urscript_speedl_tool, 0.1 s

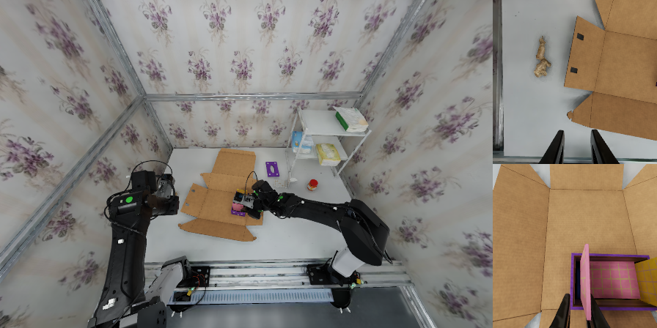R -11 703 311, -68 71 17, 20 -5 98, 16. L -291 586 270, -1 91 42, 100 1 2, 26. Camera 788, 0 77 64, 100 -1 0

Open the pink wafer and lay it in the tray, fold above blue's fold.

speedl(in_tool([0.044, 0.001, -0.159, -0.04, 0.04, 0.50]), a=5) # right
rq_move(209) # right
speedl(in_tool([0.000, 0.000, 0.000, 0.00, 0.00, 0.00]), a=5) # left
rq_move(184) # left
